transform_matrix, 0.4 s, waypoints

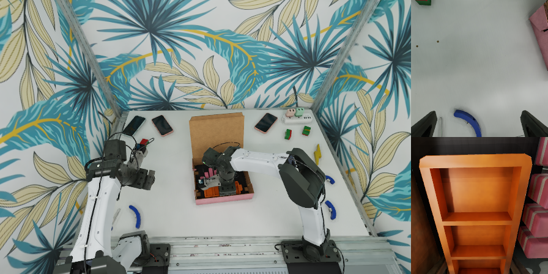R 243 -14 30, 0 -1 -100, 100 8 0, 57. L 233 311 171, 40 -11 -91, -25 -97 0, 91. Camera -128 65 859, 62 0 -78, -2 -100 -2
right matrix: -0.081 0.997 0.004 0.243 0.997 0.081 -0.010 -0.014 -0.011 0.004 -1.000 0.030; gripper: 0.057
left matrix: 0.879 -0.252 0.404 0.233 -0.227 -0.968 -0.108 0.311 0.418 0.003 -0.908 0.171; gripper: 0.091

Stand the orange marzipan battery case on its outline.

right matrix: -0.081 0.997 0.004 0.245 0.997 0.081 -0.010 -0.014 -0.011 0.004 -1.000 0.030; gripper: 0.072
left matrix: 0.887 -0.269 0.376 0.283 -0.246 -0.963 -0.108 0.325 0.392 0.003 -0.920 0.154; gripper: 0.083
